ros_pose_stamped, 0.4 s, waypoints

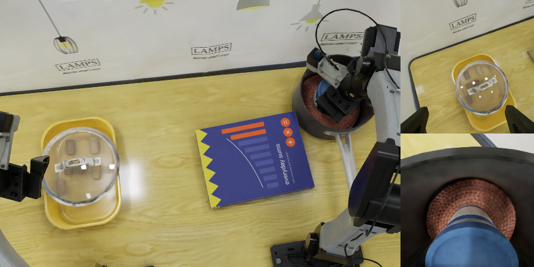R 341 -331 73, 17 12 -98, 63 -78 1, 83. L 266 317 260, 55 -25 -80, -40 -92 0, 92. Camera 59 24 1056, 24 -4 -97, -16 -99 0
right_pose: {position: {x: 0.3406, y: -0.3305, z: 0.0730}, orientation: {x: -0.938, y: -0.331, z: -0.101, w: 0.028}}
right_gripper: {position: 0.0830}
left_pose: {position: {x: 0.2661, y: 0.3166, z: 0.2602}, orientation: {x: 0.928, y: -0.192, z: 0.313, w: 0.067}}
left_gripper: {position: 0.0917}

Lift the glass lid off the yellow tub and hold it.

right_pose: {position: {x: 0.3384, y: -0.3269, z: 0.1525}, orientation: {x: -0.937, y: -0.334, z: -0.101, w: 0.033}}
right_gripper: {position: 0.0835}
left_pose: {position: {x: 0.2660, y: 0.3163, z: 0.2603}, orientation: {x: 0.927, y: -0.193, z: 0.313, w: 0.068}}
